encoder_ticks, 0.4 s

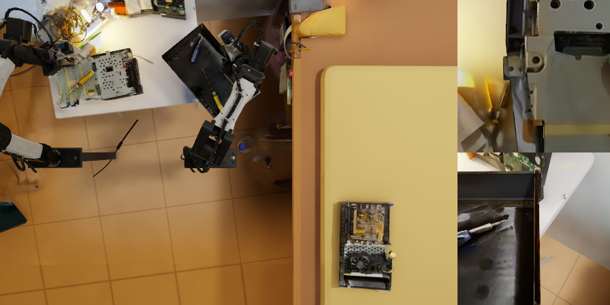R joints -28 93 67 -37 -53 -53, 381 -363 174, 62 57 -54, 65 -76 -6, 3. L joints -7 101 83 -64 31 67, 339 182 139, 6 -52 -85, -97 -23 7, 7. Camera 24 -369 1300, 0 -1 -100, 0 -100 1
1727,3101,2811,1629,1447,1448,3,1967,3199,2988,1324,2396,2805,7

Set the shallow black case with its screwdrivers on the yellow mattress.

1653,2972,2708,1898,1666,1771,0,1848,3083,2878,1577,2283,2470,0
